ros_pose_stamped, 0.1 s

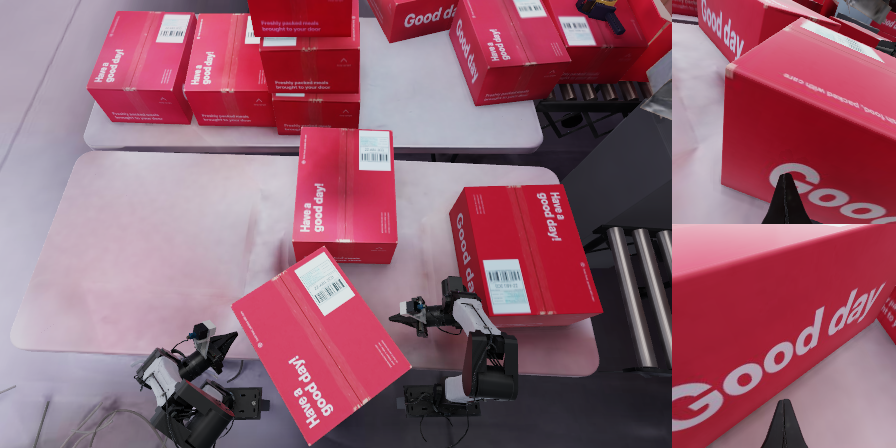R 214 -174 107, 2 93 -37, 100 -4 -6, 0. L 168 272 132, 65 -70 -30, -63 -72 30, 0. Camera -17 0 1248, 42 -1 -91, -1 -100 1
right_pose: {position: {x: 0.2139, y: -0.1736, z: 0.1071}, orientation: {x: -0.608, y: -0.560, z: -0.388, w: 0.407}}
right_gripper: {position: 0.0000}
left_pose: {position: {x: 0.1678, y: 0.2715, z: 0.1320}, orientation: {x: 0.782, y: -0.198, z: 0.497, w: 0.320}}
left_gripper: {position: 0.0000}

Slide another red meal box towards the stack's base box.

right_pose: {position: {x: 0.2028, y: -0.1724, z: 0.1182}, orientation: {x: -0.615, y: -0.505, z: -0.401, w: 0.454}}
left_pose: {position: {x: 0.1677, y: 0.2713, z: 0.1318}, orientation: {x: 0.782, y: -0.198, z: 0.497, w: 0.320}}
